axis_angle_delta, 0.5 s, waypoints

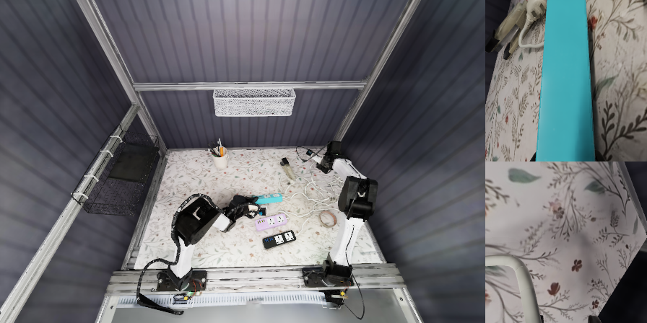R 555 -428 84, 58 -17 -80, 61 -55 56, 29. L 347 -30 33, 59 -69 -42, -63 -7 -77, 30. Camera -86 49 912, 63 -1 -78, -2 -100 -1

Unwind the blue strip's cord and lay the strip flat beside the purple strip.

right position: -0.3 0.7 -3.0; rotation: 0.31 0.94 0.14 3.3; gripper: 3.0
left gripper: 0.0
